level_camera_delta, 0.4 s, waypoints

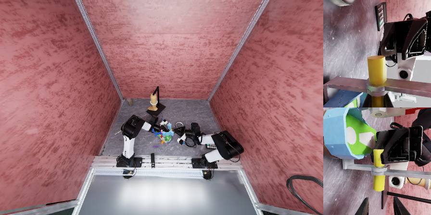R 142 787 375, -89 33 31, -28 -94 18, 30. L 70 804 361, 92 19 -34, 15 -98 -14, 14. Camera 873, 1 77 64, 100 -1 0

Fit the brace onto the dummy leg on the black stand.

R532448488481536525504 L500500500500500500486
